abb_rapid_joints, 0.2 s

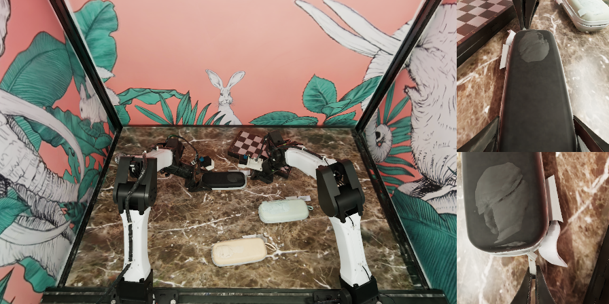R joints 22 132 101 -40 -26 -56, 444 -45 22, 10 50 -86, 99 -14 3, 4. L joints -5 132 90 -41 54 82, 425 132 27, 0 -82 -57, -100 0 0, 77. Camera -133 55 895, 63 0 -78, 1 -100 0
T_ROB_R: MoveAbsJ [22.1,131.7,100.5,-39.6,-25.8,-56.3], vmax, fine, tool0;
T_ROB_R: g_MoveTo 4.2;
T_ROB_L: MoveAbsJ [-4.7,131.8,90.0,-41.3,53.8,82.1], vmax, fine, tool0;
T_ROB_L: g_MoveTo 76.8;

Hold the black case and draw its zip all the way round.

T_ROB_R: MoveAbsJ [21.3,144.8,124.4,-60.1,-31.8,-73.5], vmax, fine, tool0;
T_ROB_R: g_MoveTo 0.0;
T_ROB_L: MoveAbsJ [-5.0,131.6,89.9,-42.0,52.8,81.9], vmax, fine, tool0;
T_ROB_L: g_MoveTo 63.3;
